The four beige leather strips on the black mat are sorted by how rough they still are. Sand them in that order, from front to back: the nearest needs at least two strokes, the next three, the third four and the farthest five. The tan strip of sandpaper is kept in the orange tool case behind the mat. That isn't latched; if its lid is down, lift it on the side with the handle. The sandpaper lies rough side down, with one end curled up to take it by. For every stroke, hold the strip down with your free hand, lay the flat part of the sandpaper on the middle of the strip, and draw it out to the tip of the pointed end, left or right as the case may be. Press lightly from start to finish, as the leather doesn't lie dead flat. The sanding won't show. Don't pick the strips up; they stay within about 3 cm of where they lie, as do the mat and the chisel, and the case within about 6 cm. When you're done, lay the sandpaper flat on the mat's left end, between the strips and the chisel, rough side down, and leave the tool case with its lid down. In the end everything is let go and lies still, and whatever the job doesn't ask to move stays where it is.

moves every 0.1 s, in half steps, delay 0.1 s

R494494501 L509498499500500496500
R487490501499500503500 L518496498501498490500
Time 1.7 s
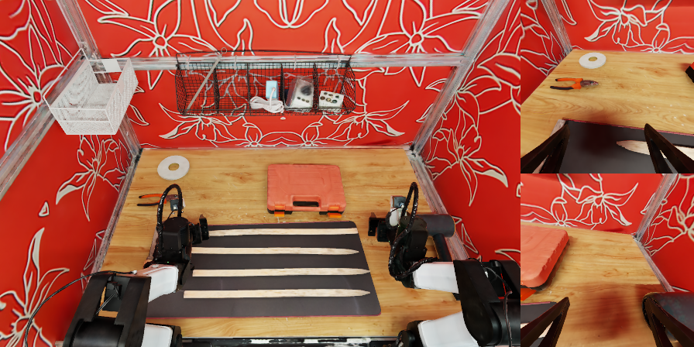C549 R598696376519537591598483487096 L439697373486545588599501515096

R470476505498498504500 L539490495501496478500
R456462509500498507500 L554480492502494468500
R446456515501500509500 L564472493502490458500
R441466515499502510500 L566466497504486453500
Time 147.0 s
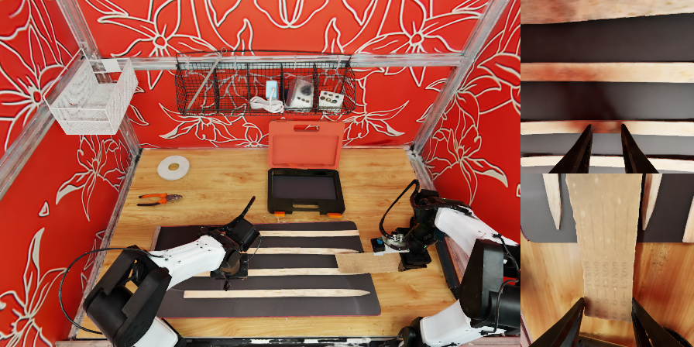C549 R597706341486599500497500600057 L476715337498598518600502500037

R428496472493510500490 L499518498
R411496475493506500490 L497518499
R433498476494508501490 L497518499
R438498480496510500490 L499518498
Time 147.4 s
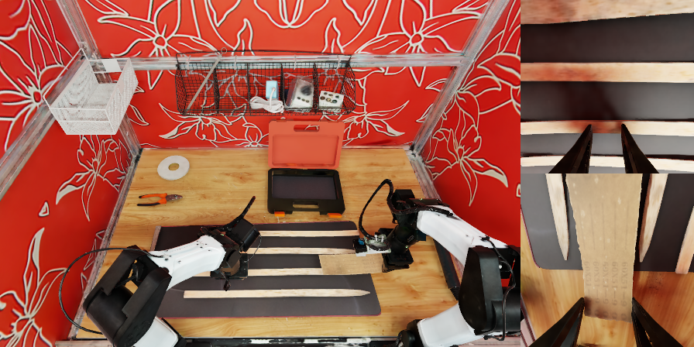C549 R585705340487599498497502600057 L476715337498598518600502500037

R433498483496510500490 L499518498
R414498483497508499490 L499518498
R437498485497508499490 L499518498
R439498493498510501490 L499518498
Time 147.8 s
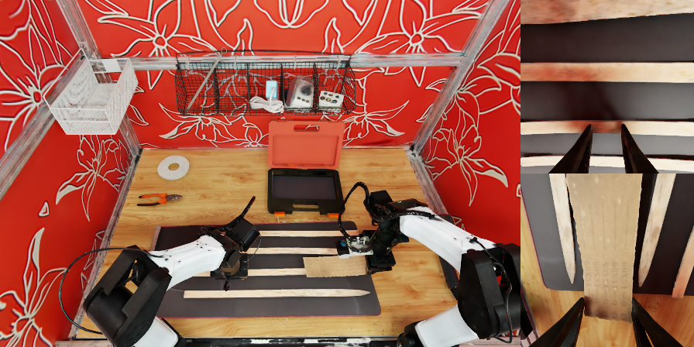C549 R573705339488599497497502600057 L476715337498598518600502500037

R432496497497510499490 L499518498
R416498498497506499490 L499518498
R436498495497506499490 L499518498
R441500497497510499490 L499518498
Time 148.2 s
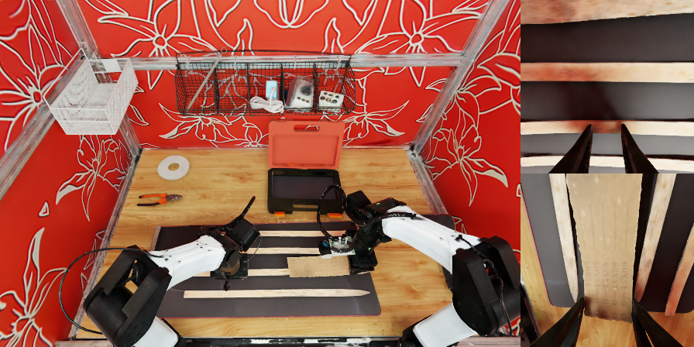C549 R561705339488599498498502600057 L476715337498598518600502500037

R434500496497510499490 L499518498
R418500497499506498490 L499518498
R436500495 L499518498
R444504497499506498490 L499518498
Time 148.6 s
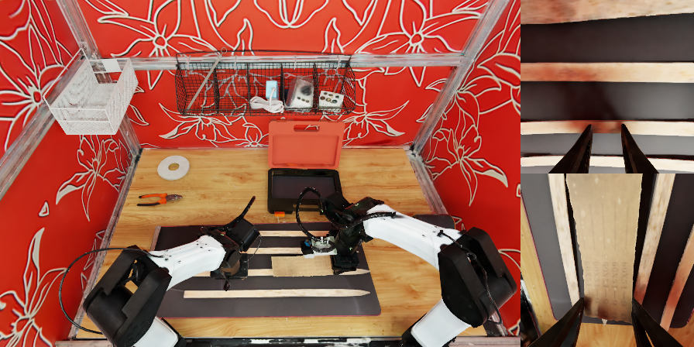C549 R549705338489599498498502600057 L476715337498598518600502500037

R448506499499508498490 L499518498
R446508501499506498490 L499518498
R448508497 L499518498
R458506498 L499518498
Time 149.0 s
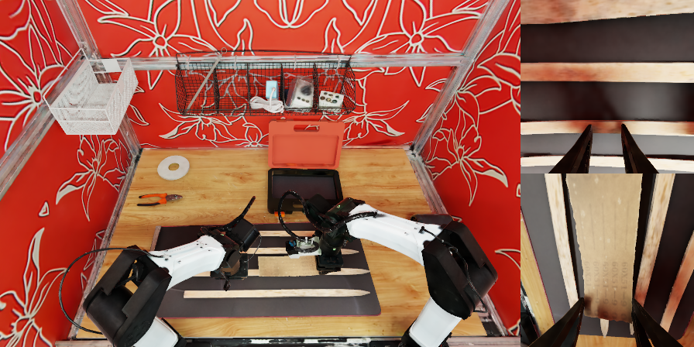C549 R540706339489599498500502600057 L476715337498598518600502500037

R476504499 L499518498
R480506498 L499518498
R483506499 L499518498
R480506498 L499518498
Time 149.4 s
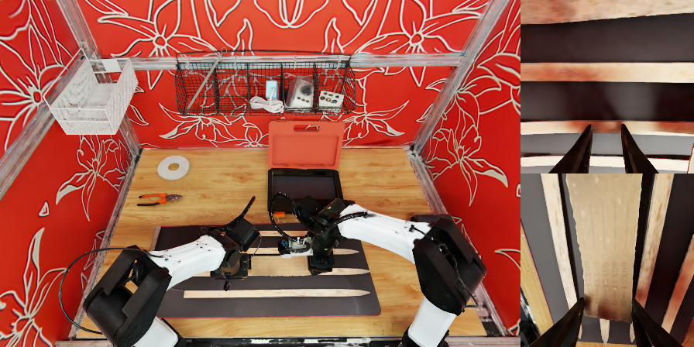C549 R536706339489599498502502600057 L476715337498598518600502500037

R480506498 L499518498
R482504497 L499518498
R482504497 L499518498
R485506498 L499518498
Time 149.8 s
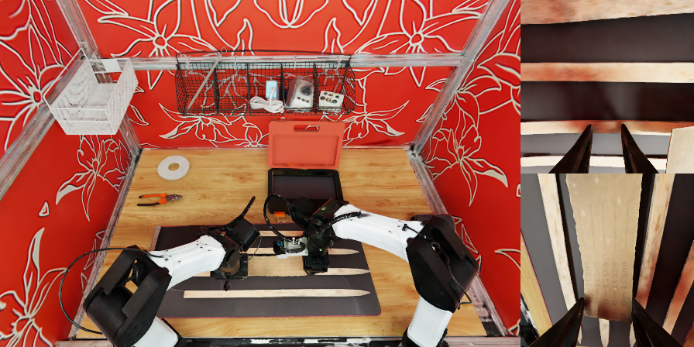C549 R533707339489599498502502600057 L476715337498598518600502500037

R489504497 L499518498
R494504499 L499518498
R498502497 L499518498
L499518498
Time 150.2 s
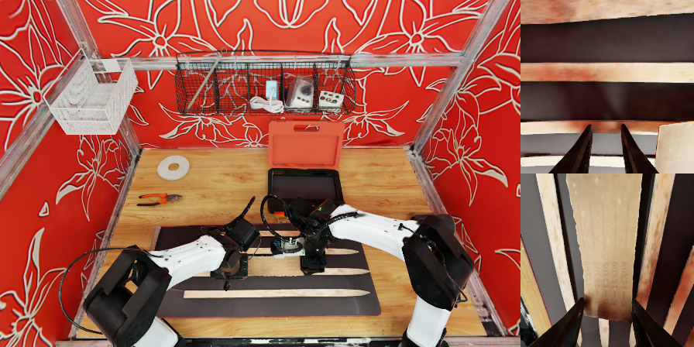C549 R531708339489599498502502600057 L476715337498598518600502500037

R500502496 L499518498
R500502496 L499518498
L499518498
L497518499
L497518499
L499518498
R502508499494500494490 L499518498
R504514500490502487490 L499518498
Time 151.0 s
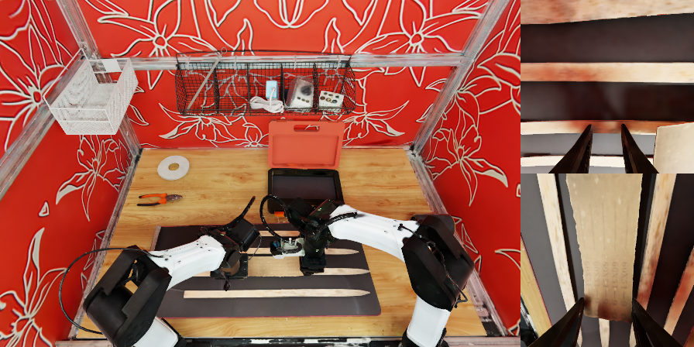C549 R531708339489599498502502600057 L476715337498598518600502500037

R509518499490502487490 L499518498
R514516496493502493490 L499518498
R525512491495500496490 L499518498
R532510494 L499518498
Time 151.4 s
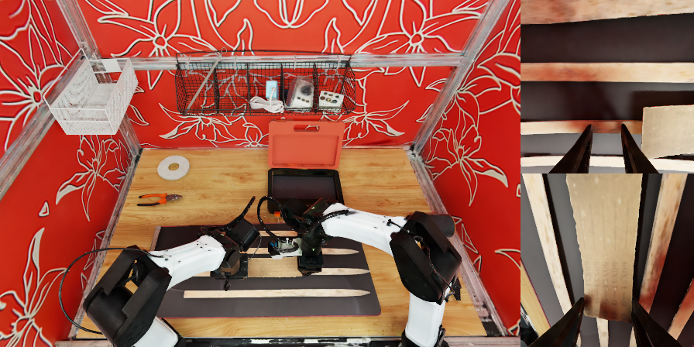C549 R531711340493600495502506600057 L476715337498598518600502500037

R545510493 L499518498
R553502498 L499518498
R566496497 L499518498
R581494494501498494490 L499518498
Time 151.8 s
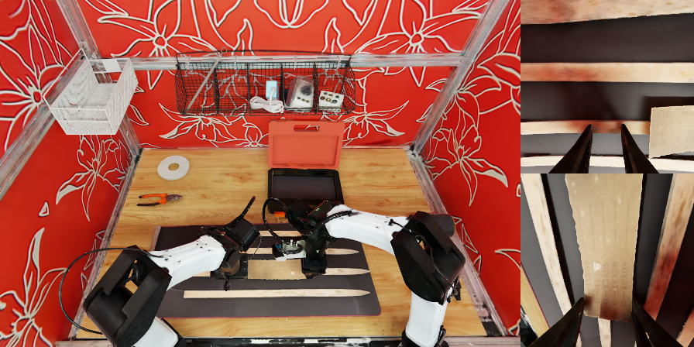C549 R535713339493599492503508600051 L476715337498598518600502500037

R581492494 L499518498
R577488495503494501500 L499518498
R575490496503494505500 L499518498
R500500500500500500500 L500500500
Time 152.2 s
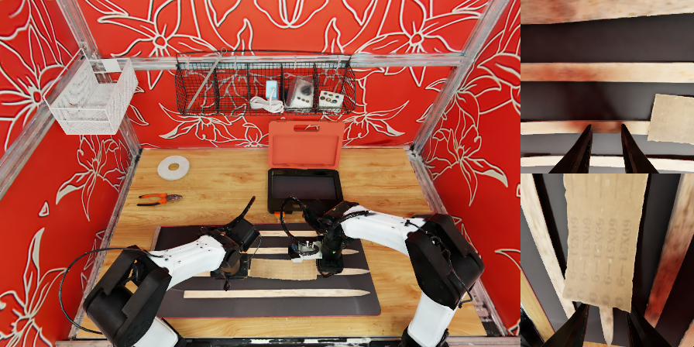C549 R547713338496600492505508599043 L476715337498598518600502500037

R500500500
R490500499
R511498495
R514498496
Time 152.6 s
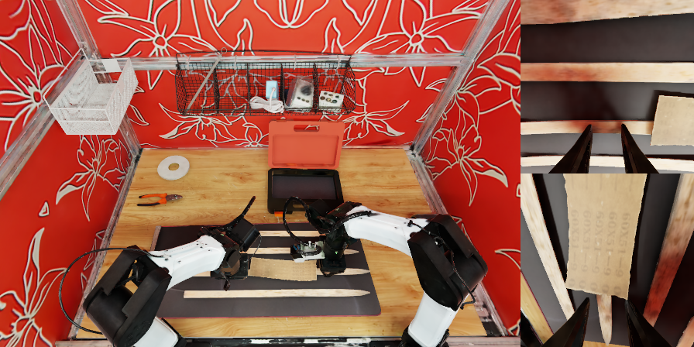C549 R547713338495600493504508600043 L476715337498598518600502500037

R512498497
R511498495
R511498495
R511498495
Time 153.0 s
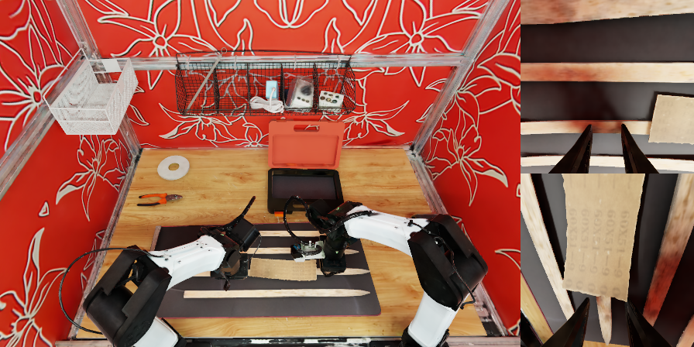C549 R547713338495600493504508600043 L476715337498598518600502500037

R508498495
R506496494
R502496496
R501494497
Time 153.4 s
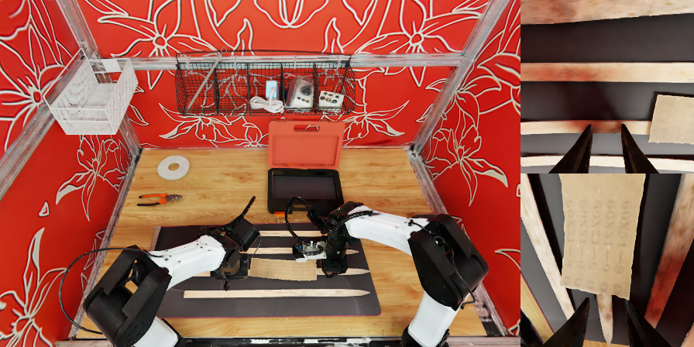C549 R548714338496600492506509599043 L476715337498598518600502500037

R499496498
hold
hold
hold
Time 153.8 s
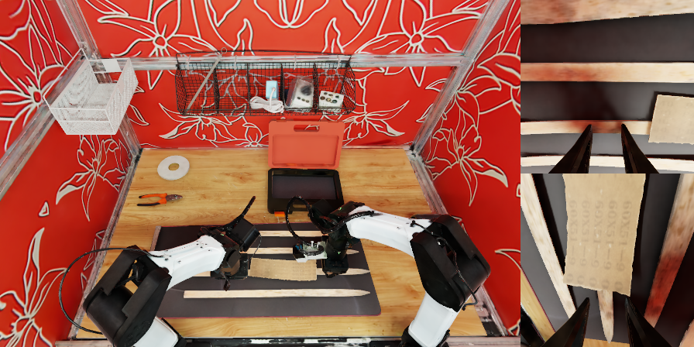C549 R548713338496600492506508600043 L476715337498598518600502500037

hold
R500500500500500500540
R500500500500500500540
R500500500500500500523
hold
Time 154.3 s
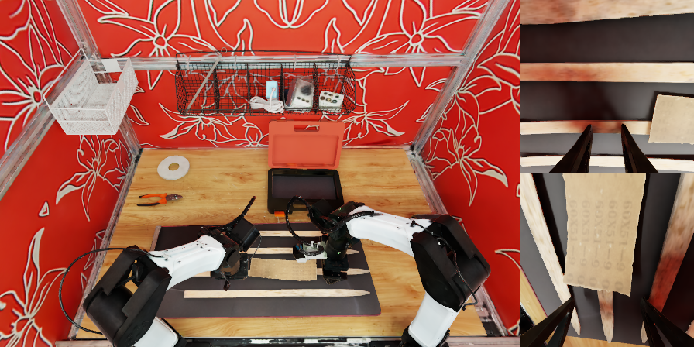C549 R548713338496600492506508600082 L476715337498598518600502500037

hold
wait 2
R496498498504502507500
R491498496509502511500
R480494494520506521500
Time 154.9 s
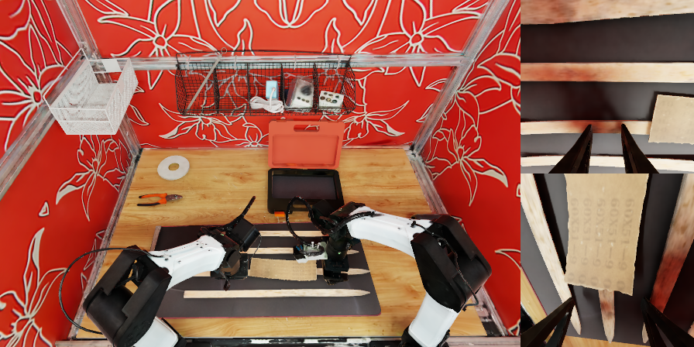C549 R549713337496600492505508600084 L476715337498598518600502500037

R467490500529508531500
R455490504526508531500
R445492513521508527500
R449496520515506521500
